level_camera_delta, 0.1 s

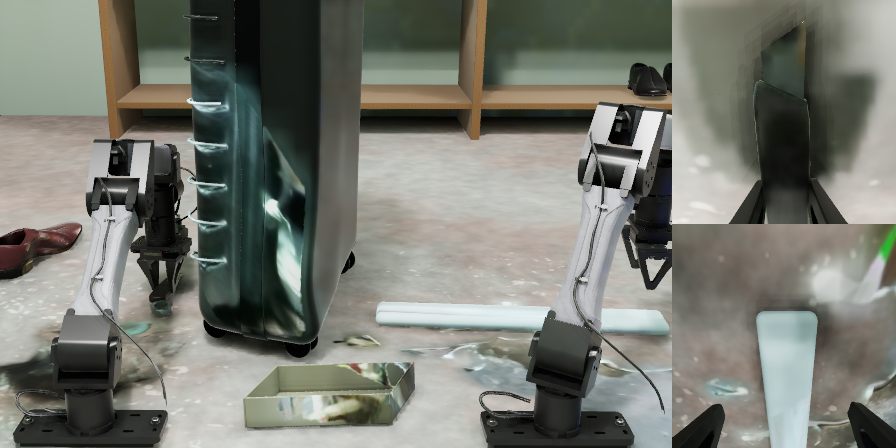R 532 557 1359, -1 100 -1, -9 -1 -100, 92. L -328 646 1502, 0 100 -4, 99 -1 -15, 30. Camera 663, 0 33 94, 100 0 0

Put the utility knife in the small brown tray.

R500500500500500500501 L499464494503500500491
